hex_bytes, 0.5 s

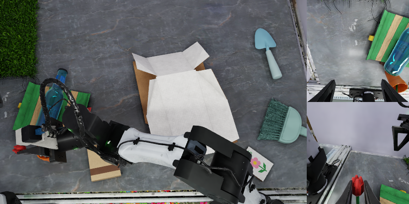R -268 706 149, -96 20 -18, -19 -5 98, 21. L -381 703 257, 0 100 0, 99 0 10, 76. Camera 850, 5 93 36, 100 -5 0

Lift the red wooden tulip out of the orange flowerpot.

A608437736E972B925D758008008008008008002EC
